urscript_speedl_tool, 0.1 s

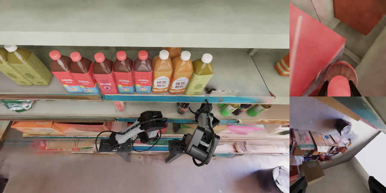R 446 910 282, 65 74 -17, 70 -49 52, 92. L -84 1064 374, -48 43 76, -64 -76 2, 29. Camera 1297, 0 86 51, 100 0 0

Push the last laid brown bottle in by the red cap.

speedl(in_tool([0.000, 0.000, 0.000, 0.00, 0.00, 0.00]), a=5) # right
rq_move(0) # right
speedl(in_tool([0.005, 0.001, -0.001, 0.00, 0.00, 0.00]), a=5) # left
rq_move(255) # left
